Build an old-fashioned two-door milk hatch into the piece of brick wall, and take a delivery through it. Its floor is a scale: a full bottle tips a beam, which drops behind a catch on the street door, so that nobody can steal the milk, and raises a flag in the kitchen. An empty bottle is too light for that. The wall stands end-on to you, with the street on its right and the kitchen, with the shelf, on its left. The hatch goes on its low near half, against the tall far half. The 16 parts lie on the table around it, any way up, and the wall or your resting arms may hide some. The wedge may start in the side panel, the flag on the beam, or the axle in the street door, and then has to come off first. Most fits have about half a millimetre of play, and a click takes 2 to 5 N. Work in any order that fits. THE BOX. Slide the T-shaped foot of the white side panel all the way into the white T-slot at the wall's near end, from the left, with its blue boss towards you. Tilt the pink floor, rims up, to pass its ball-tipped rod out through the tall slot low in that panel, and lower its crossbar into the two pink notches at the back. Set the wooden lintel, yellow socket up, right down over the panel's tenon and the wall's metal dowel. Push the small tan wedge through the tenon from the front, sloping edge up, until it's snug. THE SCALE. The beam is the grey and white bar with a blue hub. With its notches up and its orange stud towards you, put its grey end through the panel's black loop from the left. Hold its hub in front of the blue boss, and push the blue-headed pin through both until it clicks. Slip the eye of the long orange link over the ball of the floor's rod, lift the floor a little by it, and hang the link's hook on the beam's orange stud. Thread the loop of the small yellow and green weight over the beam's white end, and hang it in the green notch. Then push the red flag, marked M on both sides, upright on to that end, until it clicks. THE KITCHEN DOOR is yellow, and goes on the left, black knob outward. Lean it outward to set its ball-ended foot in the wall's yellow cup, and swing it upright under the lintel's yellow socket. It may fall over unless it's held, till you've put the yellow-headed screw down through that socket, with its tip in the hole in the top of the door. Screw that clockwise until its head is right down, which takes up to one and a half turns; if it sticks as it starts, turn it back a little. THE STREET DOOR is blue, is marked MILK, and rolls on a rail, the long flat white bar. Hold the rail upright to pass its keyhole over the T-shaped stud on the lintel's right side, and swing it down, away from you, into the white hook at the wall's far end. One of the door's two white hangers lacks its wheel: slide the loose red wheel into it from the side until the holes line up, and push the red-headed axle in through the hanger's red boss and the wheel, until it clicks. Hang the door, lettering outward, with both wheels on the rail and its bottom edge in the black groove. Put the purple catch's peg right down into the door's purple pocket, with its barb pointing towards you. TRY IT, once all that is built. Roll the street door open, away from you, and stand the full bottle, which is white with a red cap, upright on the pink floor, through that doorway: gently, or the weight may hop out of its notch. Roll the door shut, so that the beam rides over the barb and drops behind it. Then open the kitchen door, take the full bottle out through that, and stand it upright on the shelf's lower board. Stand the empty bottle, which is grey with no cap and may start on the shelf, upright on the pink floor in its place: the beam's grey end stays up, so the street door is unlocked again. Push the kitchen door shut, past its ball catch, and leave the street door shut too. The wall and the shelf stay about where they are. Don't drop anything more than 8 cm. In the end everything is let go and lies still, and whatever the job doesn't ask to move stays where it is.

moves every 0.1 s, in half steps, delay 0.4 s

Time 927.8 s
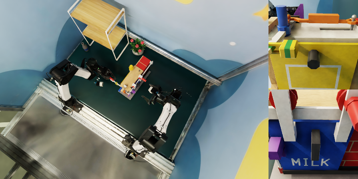C578 R521710292423533556559500581091 L464723317586500450499600499030

L521498492
L540498484500498500500
L536498486
L540500477
L538502478
L538502481
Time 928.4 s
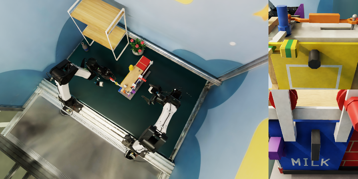C578 R521710292423533556559500581091 L465722317586500449500600500030

L534502483
L529502486498498501500
L525504487
L522504486
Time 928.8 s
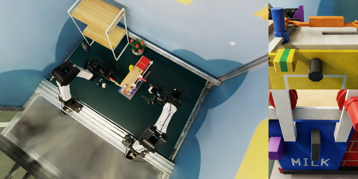C578 R521710292423533556559500581091 L470722314586500449500600500030

L521502484
L521500484500500500500
L522500486
L519500488
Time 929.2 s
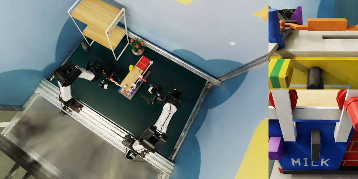C578 R521710292423533556559500581091 L474722312586500449500600500030

L512502492
L508502495
L507502496
L507502496
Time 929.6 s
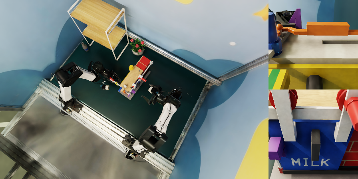C578 R521710292423533556559500581091 L476722310585500448500600500030

L507502496
L506502494
L504502495
hold
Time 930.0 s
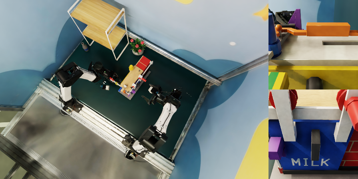C578 R521710292423533556559500581091 L476722310585500448500600500030

hold
hold
hold
L500502500501500502495
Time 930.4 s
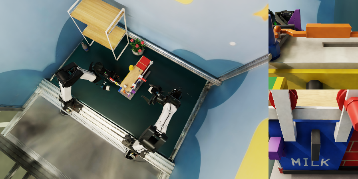C578 R521710292423533556559500581091 L477722309586500448500600500030

L500502500501500502495
L500500500500500500495
L500496500502500499495
L500494500503500498495
L500496500503500498495
